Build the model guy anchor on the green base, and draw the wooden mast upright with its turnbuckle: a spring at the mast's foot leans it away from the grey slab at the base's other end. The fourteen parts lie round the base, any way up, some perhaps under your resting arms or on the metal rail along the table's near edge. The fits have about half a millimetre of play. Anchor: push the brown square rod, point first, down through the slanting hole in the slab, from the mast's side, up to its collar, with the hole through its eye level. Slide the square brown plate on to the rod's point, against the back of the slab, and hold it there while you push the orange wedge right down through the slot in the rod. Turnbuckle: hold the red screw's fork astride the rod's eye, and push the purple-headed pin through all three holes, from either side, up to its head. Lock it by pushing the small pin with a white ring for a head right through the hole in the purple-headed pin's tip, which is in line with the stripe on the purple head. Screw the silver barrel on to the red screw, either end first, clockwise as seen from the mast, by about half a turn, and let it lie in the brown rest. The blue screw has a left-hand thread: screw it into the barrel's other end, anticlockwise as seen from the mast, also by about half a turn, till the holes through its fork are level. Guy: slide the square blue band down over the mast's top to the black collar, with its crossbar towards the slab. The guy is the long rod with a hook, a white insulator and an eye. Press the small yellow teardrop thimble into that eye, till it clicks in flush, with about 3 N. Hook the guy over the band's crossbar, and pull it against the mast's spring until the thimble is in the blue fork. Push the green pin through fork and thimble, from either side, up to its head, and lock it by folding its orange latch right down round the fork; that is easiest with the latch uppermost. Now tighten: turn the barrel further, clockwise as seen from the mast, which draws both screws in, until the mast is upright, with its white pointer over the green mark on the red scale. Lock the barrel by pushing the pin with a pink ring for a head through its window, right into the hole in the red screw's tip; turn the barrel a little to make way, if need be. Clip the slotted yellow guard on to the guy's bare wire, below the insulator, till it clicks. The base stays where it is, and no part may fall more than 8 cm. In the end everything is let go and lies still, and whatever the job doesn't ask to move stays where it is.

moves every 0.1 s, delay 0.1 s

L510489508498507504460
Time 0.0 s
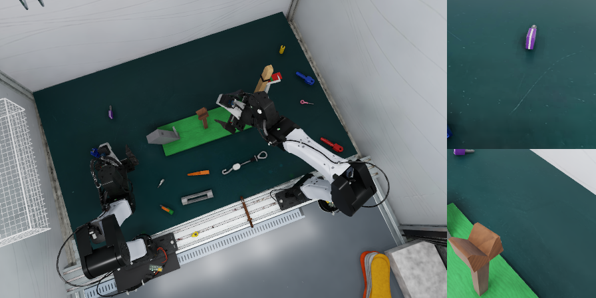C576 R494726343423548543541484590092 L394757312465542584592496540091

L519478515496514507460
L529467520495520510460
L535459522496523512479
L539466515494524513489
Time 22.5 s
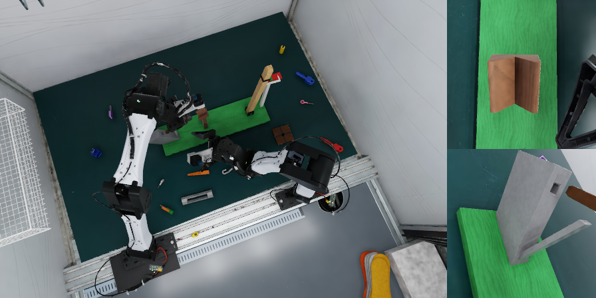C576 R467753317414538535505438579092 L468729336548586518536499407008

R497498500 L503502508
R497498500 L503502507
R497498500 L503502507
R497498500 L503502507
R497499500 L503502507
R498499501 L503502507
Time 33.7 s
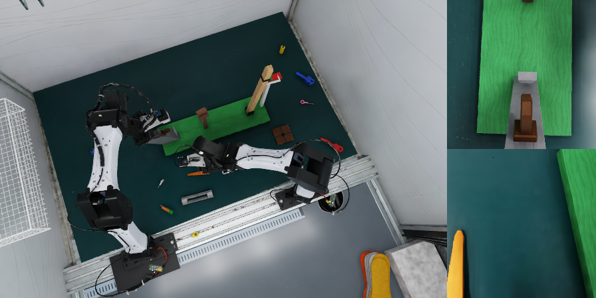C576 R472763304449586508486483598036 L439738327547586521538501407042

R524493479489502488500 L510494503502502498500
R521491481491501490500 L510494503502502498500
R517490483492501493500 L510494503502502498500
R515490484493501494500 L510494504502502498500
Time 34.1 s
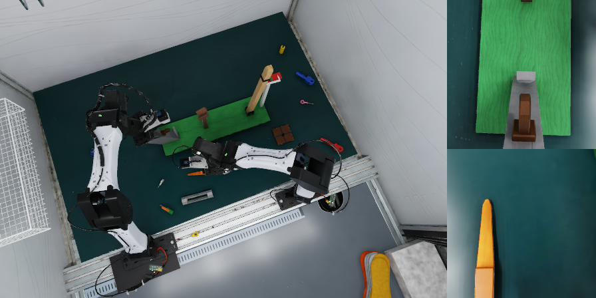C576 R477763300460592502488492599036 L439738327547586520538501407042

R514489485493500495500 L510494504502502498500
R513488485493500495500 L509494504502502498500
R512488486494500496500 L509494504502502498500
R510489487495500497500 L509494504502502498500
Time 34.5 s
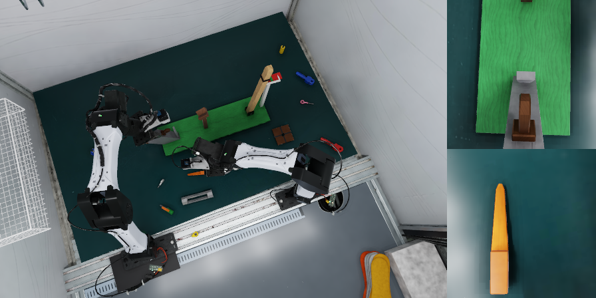C576 R480763298465594499488497599036 L439738327547586520538501407042

R508490489496500498500 L509495504502502498500
R506490490496500500500 L509495504502502498500
R504490492497499501500 L507496503
R504490492497499501500 L507497503
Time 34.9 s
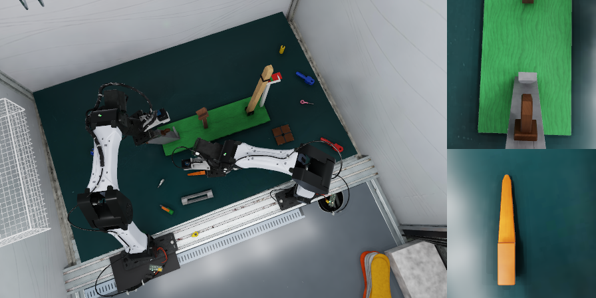C576 R481762297468595498489499599036 L439738327547586521538502407042

R504490492 L507497503
R504490492 L507497503
R504490492 L507497503
R504490492 L507497503
R504490492 L507498502
R503491493 L506499501
R502495495 L504500501
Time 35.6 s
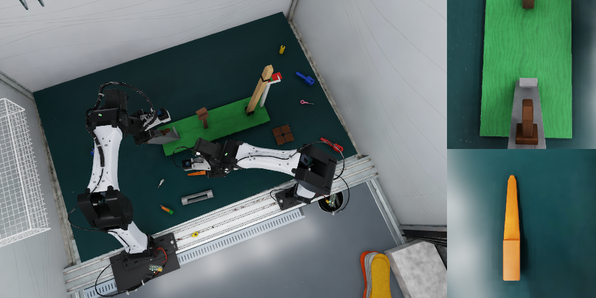C576 R482761296467594497489500599036 L440737328548585521537502407042

R501500497 L502501501
hold
hold
hold
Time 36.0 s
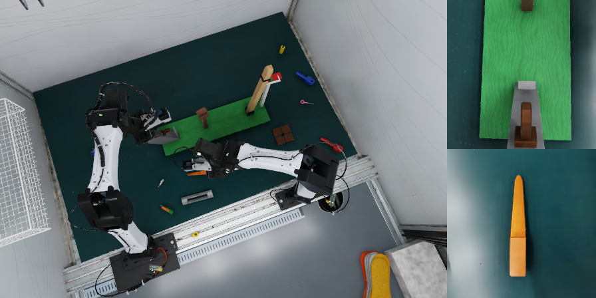C576 R482760295467594495488501599036 L440737328549585521537502407042

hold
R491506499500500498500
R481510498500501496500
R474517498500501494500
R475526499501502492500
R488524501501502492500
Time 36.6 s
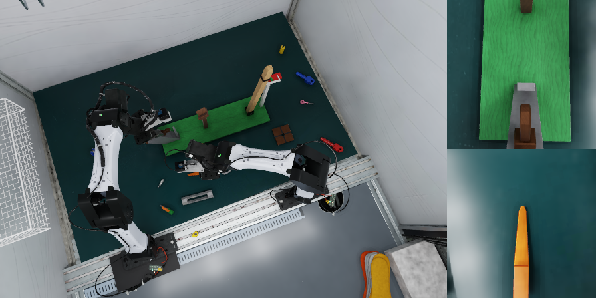C576 R475760294467594494487501599036 L440737328549585521537502407042

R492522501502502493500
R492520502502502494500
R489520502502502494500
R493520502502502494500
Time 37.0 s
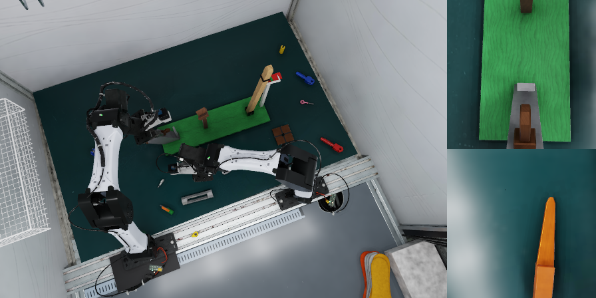C576 R470764293470595495488502599036 L440737328549585521537502407042

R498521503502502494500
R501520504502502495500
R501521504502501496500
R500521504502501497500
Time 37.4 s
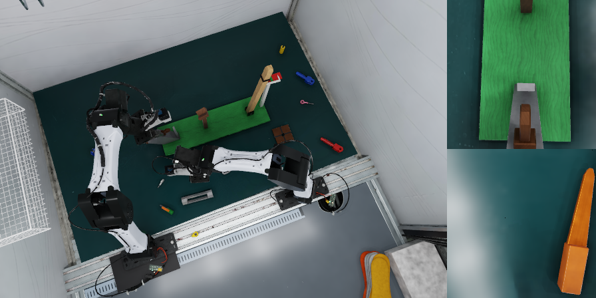C576 R468767292473596495489502599036 L440737328549585521537502407042

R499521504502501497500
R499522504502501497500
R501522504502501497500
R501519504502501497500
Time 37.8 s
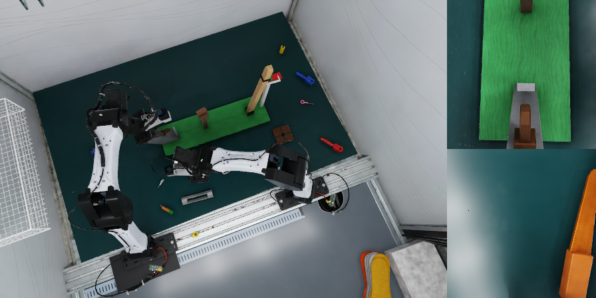C576 R467769292473596495489502599036 L440737328549585521537502407042

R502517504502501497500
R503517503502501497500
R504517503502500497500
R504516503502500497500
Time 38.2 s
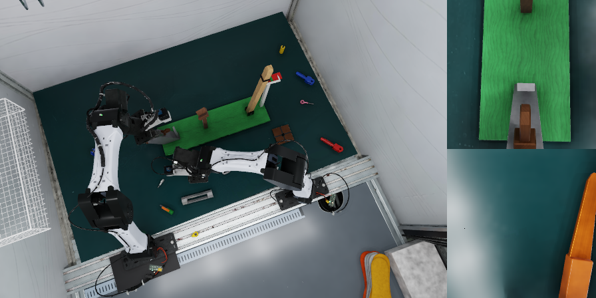C576 R467769293472596495489502599036 L440737328549585521537502407042

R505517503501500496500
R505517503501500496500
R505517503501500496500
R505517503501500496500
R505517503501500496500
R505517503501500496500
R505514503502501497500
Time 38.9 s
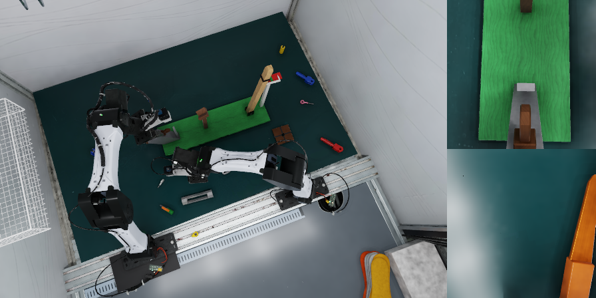C576 R467770293473596495489502599036 L440737328549585521537502407042

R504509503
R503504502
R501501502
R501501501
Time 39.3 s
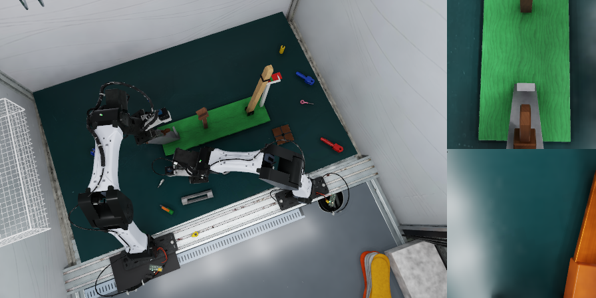C576 R467773293475597496490501599036 L440737328549585521537502407042

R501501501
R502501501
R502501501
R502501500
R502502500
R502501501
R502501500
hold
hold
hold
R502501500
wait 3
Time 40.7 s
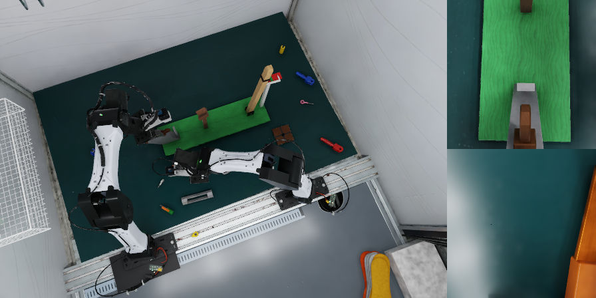C576 R468773293475597497490500599036 L440737328549585521537502407042

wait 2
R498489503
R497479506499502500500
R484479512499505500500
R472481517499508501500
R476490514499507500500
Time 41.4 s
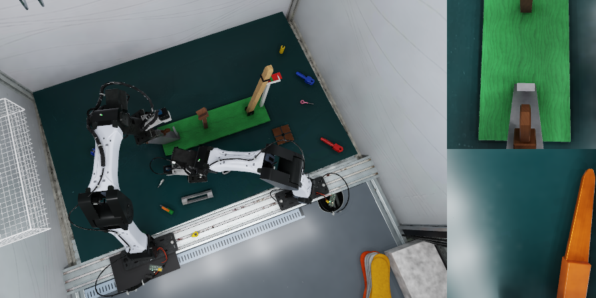C576 R465769294474596498491500600036 L440737328549585521537502407042

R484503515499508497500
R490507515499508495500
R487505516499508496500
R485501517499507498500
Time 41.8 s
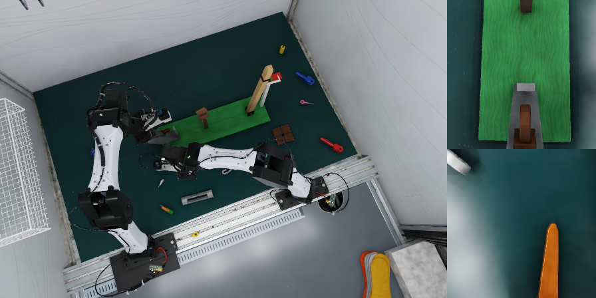C576 R457768297474596499497500600036 L440737328549585521537502407042

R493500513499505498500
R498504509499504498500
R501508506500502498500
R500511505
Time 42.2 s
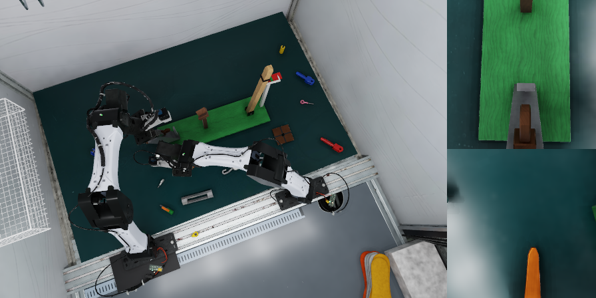C576 R454768299474596500501501600036 L440737328549585521537502407042

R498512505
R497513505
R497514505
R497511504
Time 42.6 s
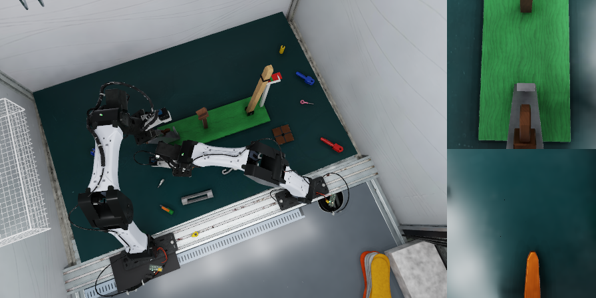C576 R454771299475597500501501600036 L440737328549585521537502407042

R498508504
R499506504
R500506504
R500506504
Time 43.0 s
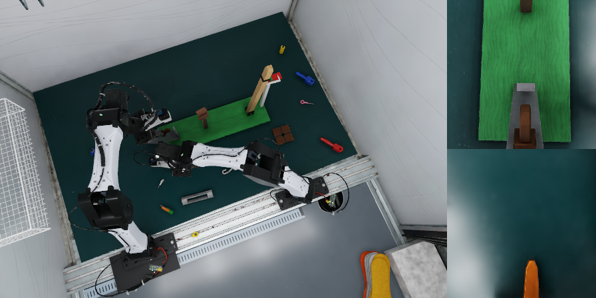C576 R453772300474597500501500600036 L440737328549585521537502407042

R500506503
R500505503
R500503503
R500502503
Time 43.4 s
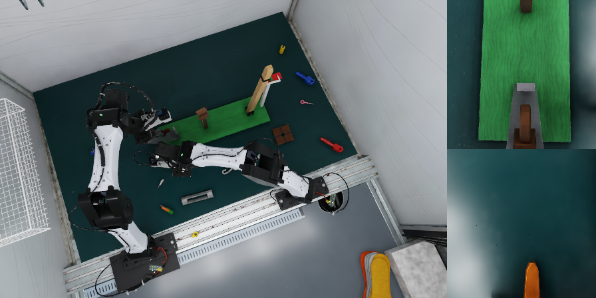C576 R453773300475597500501500600036 L440737328549585521537502407042

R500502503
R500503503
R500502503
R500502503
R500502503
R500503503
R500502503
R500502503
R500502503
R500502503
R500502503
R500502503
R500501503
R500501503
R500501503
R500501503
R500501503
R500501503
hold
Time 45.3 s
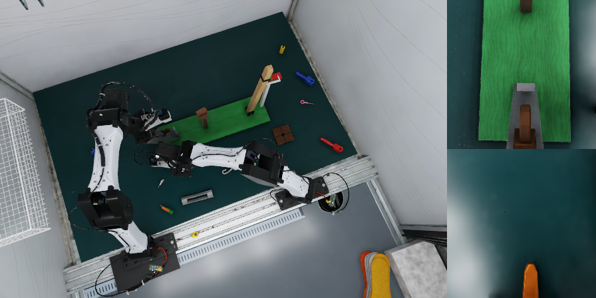C576 R453773300475597500502501600036 L440737328549585521537502407042

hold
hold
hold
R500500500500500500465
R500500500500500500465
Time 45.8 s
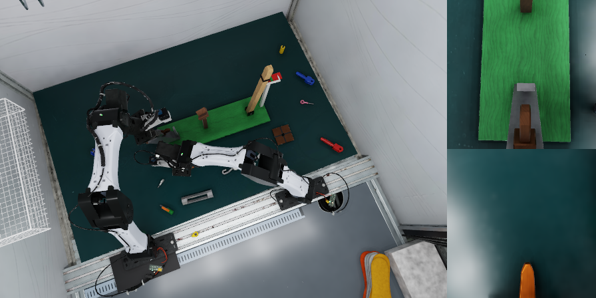C576 R453773300475597500502501600025 L440737328549585521537502407042

R500500500500500500486
R500500500500500499491
R500500500500500499491
R500500500500500499491
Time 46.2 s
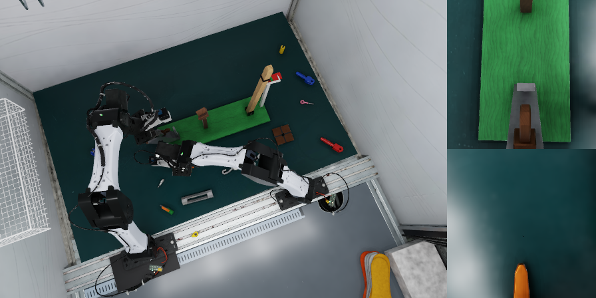C576 R453773300475597500502501600011 L440737328549585521537502407042

hold
hold
R502500499
R502500499
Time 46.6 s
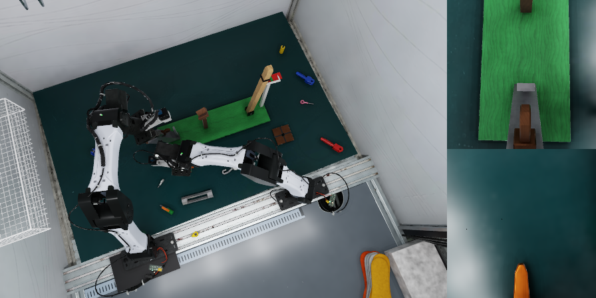C576 R452773301475597500502501600011 L440737328549585521537502407042

R502500499
R502500499
R502500499
hold
R501485499
R501470500
R510471494 L508497497495494500495
R521477489 L516495495490488501495
